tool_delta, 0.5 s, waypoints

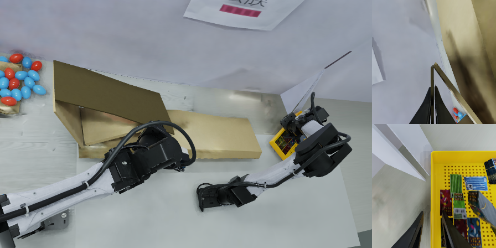R 849 891 382, 40 84 37, 67 0 -74, 32. L 199 695 240, 37 52 77, -25 86 -45, 4. Camera 917, 36 88 32, 93 -38 0

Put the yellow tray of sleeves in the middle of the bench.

R500500500500500500499 L497479491506500494496
